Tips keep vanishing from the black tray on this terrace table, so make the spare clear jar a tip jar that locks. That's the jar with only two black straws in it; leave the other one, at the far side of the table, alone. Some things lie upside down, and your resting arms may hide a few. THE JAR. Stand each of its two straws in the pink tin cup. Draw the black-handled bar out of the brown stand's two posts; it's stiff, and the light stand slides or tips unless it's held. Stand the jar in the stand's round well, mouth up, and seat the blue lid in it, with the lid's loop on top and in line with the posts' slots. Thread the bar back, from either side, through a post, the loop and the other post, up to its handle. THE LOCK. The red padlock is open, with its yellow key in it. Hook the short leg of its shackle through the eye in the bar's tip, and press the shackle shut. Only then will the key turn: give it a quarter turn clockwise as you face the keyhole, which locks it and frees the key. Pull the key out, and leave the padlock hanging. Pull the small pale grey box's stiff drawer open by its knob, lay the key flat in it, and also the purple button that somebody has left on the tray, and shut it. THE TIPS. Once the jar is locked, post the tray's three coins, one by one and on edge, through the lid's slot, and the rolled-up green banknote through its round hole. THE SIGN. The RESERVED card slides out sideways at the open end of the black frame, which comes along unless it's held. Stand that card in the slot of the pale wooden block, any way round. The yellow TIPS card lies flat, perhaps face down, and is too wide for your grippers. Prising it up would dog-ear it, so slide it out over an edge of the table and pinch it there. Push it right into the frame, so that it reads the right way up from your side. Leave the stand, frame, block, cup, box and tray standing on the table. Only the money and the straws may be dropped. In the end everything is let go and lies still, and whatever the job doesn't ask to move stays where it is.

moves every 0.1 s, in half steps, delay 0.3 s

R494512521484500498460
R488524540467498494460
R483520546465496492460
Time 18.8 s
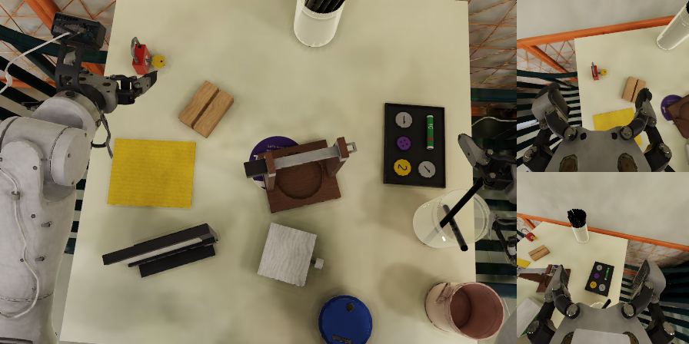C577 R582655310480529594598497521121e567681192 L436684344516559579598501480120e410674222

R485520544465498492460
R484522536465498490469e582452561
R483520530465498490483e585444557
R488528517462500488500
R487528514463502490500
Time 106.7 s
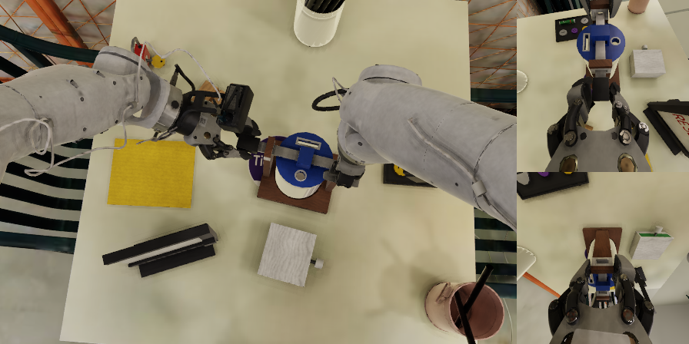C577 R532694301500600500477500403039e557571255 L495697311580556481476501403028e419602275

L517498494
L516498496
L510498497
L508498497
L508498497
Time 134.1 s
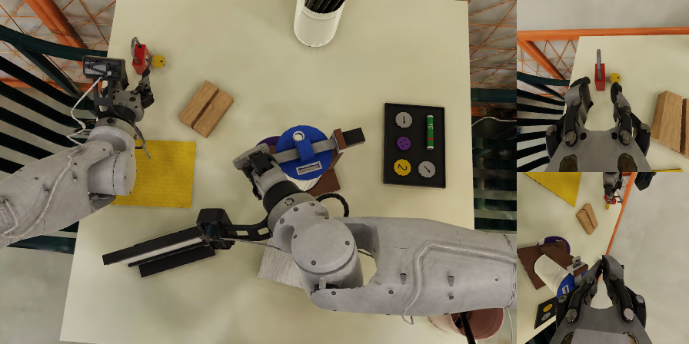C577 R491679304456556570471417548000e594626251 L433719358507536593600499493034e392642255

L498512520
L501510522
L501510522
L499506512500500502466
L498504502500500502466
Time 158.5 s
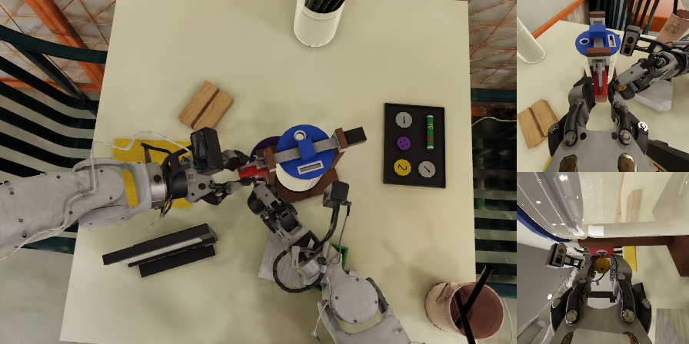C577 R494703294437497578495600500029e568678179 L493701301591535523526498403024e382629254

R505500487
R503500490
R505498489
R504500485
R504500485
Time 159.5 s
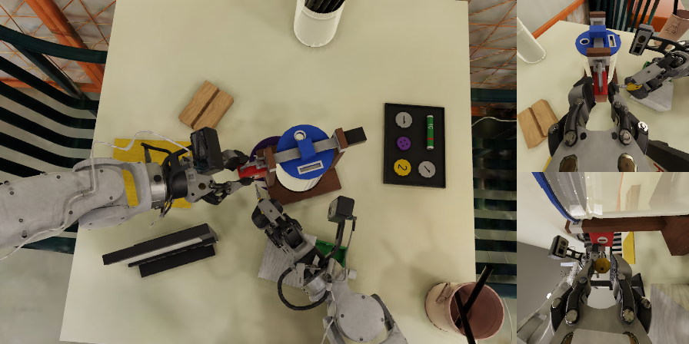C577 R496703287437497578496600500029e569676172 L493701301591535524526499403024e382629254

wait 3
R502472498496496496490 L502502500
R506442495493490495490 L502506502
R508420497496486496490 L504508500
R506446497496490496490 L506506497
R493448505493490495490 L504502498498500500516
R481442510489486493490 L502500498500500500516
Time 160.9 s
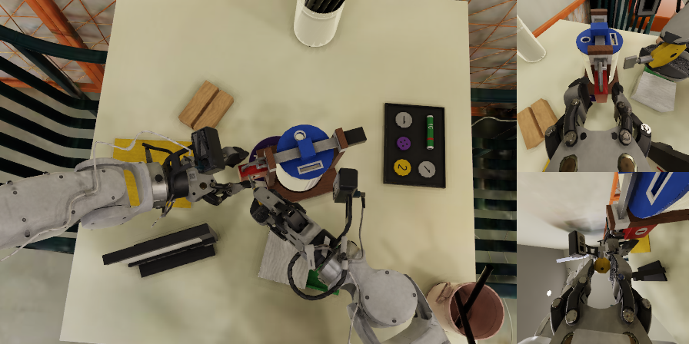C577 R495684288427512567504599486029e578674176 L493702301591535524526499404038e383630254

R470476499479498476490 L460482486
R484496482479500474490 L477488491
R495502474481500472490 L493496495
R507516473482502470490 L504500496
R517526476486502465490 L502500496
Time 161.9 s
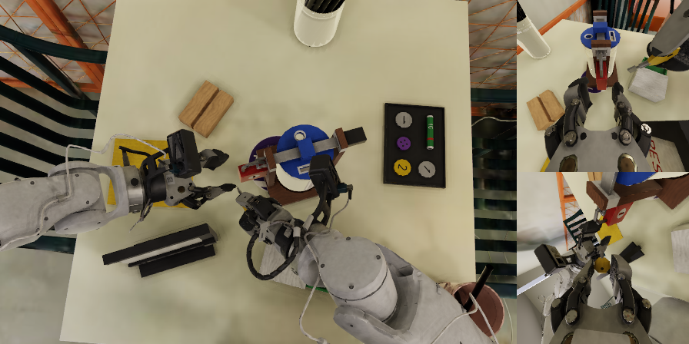C577 R491686283445567550544574449028e590668212 L484699299590535525527498404038e376626249

R551538472490506463490
R553534470492506463490
R550532466492504465490e502454556
R528518479494502481490e508448555
R539514485497500476490
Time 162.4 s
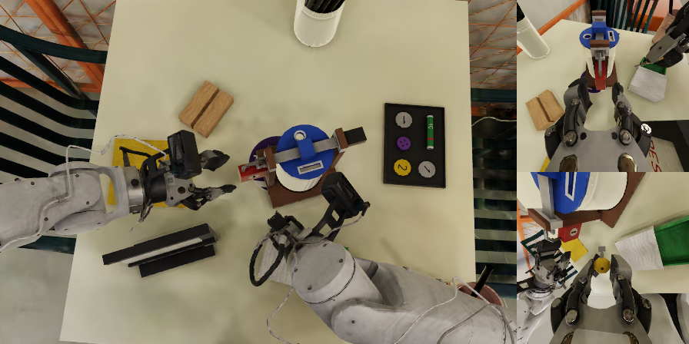C577 R504698277475586544562549439028e595658226 L485699299591535524526498404038e376626249

R551522474494504466490
R541512485499502474490e480386591
R540508495501500474490
R540516479495502474490
R538516483497500474490
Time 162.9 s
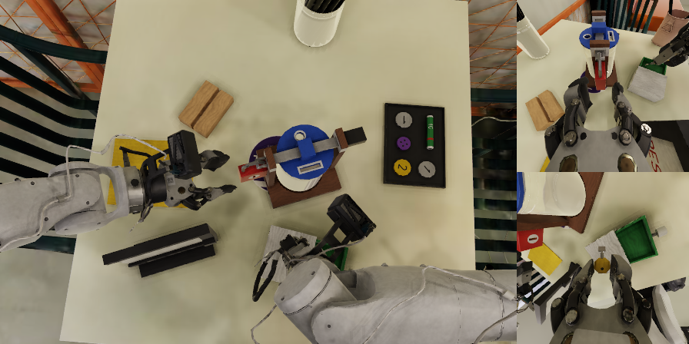C577 R516705267501593537569526433028e594639245 L485699299591535524526498404038e376626249

R524508495500500484490e460440539
R518508496501500488490e465458530
R519508494498502486490
R519512490498502486490
R513510492499500490490e468472520
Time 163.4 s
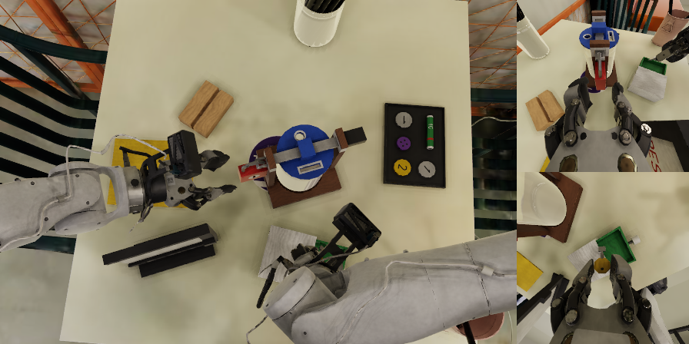C577 R523708263517592534571512431028e586623257 L485699299591535524526498404038e376626249

R513508492499500492490e468466520
R512504499499500492490
R512506497499500492490
R512506497499502492490e466472516
R509508493499502494490e458462517
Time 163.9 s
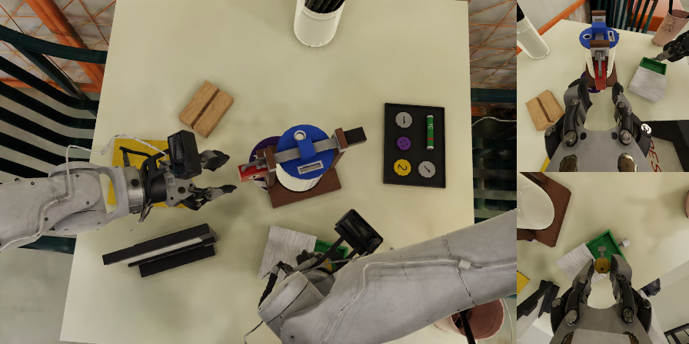C577 R527711260527591532571504430028e578617262 L485699299591535524526498404038e376626249

R507500505
R504500504
hold
hold
hold
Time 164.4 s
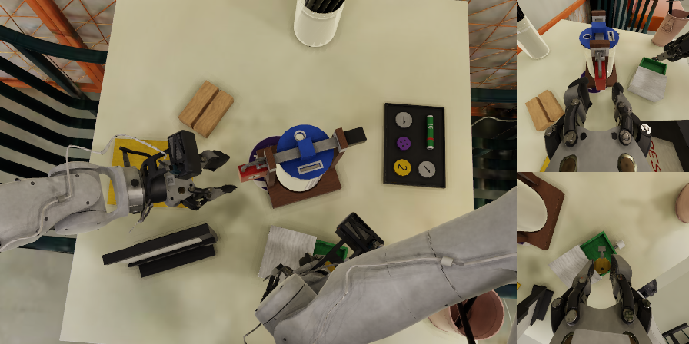C577 R529712259531590532571501429028e572612265 L485699299591535524526498404038e376626249

R500512498
R498524496500498498490
R499520494e465484510
R500516496e459470511
R500512504
R502514502
R500516498498498500490e466480506
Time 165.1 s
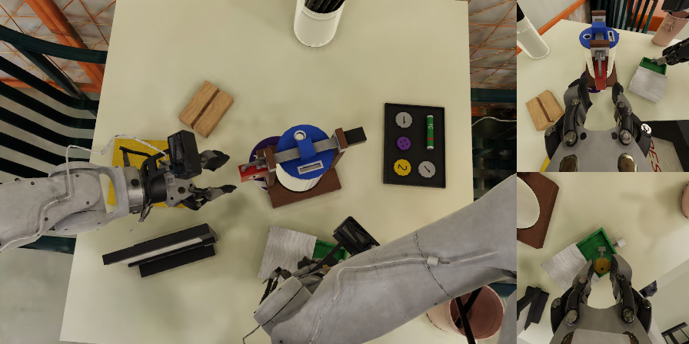C577 R529716258531590531571500430028e568612266 L485699299591535524526498404038e376626249

R500516498e459474507
R503510506
R502512504
R500508500
Re484490502
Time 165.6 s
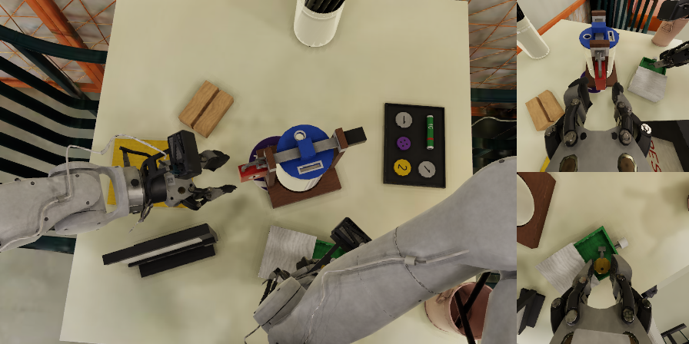C577 R529719258531590531572500430028e561608267 L485699299591535524526498404038e376626249

Re484488502
hold
hold
hold
hold
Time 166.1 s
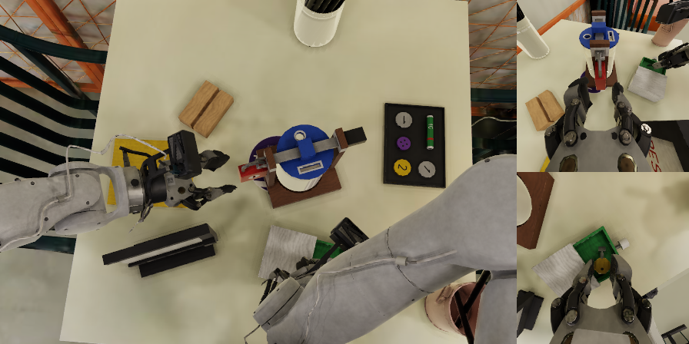C577 R529720258531590531572500430028e558607268 L485699299591535524526498404038e376626249

R502500502502500500514
R502500502502500500510
R500500500500500500507
hold
hold
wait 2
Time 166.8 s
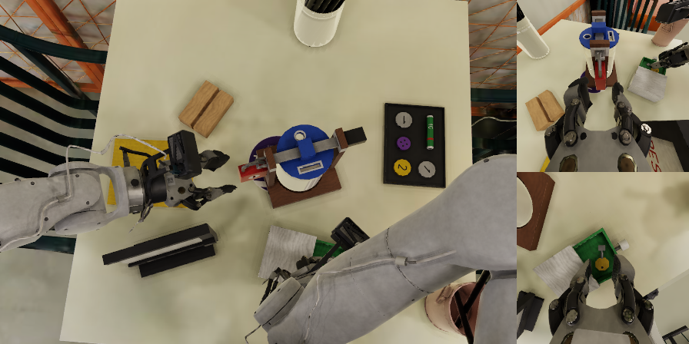C577 R529720258531590532572500430037e558607268 L485699299591535524526498404038e376626249

hold
R493472493
R486446485
R487440495500494502500
R494450505500490502500e493430489
R513474529496480502504e510430485
R530492555496466502500
R546498565496470500500
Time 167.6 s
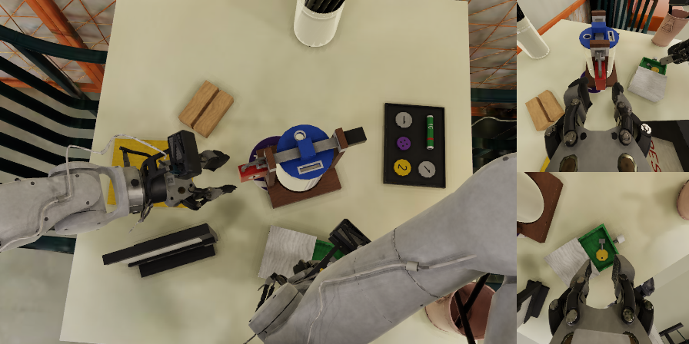C577 R527713256530590531573499431037e559602267 L485699299591535524526498404038e376626249

R548496563496472500500
R538496552498480500500
R540494550498484500500
R541494558496478500500
R545492561496480498500
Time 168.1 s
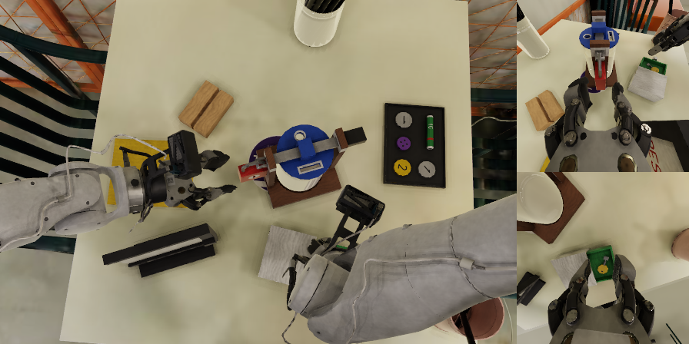C577 R532710267519592533588499453041e567588262 L485699299591535524526498404038e376626249

R545494559496480498500
R547496561496480500500e535484476
R552496565496480500500e532488478
R552502565496480500500
R550506565496480500500
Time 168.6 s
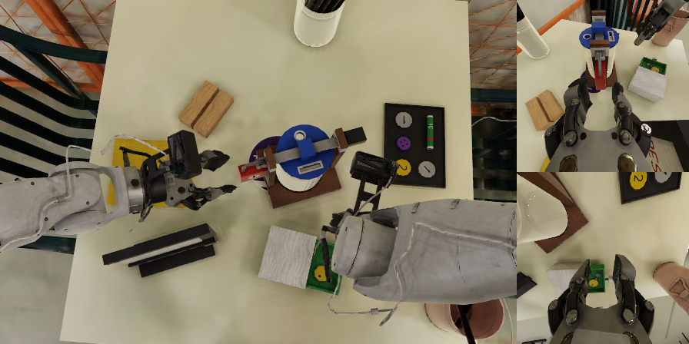C577 R542709281511594531597498474041e576581256 L485699299591535524526498404038e376626249

R551508561494482501500
R535502538498490498500
R533506541498490498500
R534516548494482501500
R550520563496482498500
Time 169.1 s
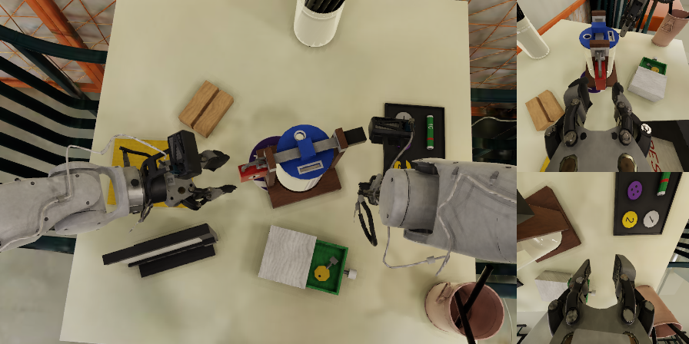C577 R553710296504596528600498492041e579580254 L485699299591535524526498404038e376626249

R532514537498490498500e507520507
R528516535496490498500e507526509
R529524545494484501500
R539524556496484500500
R528518535496492498500
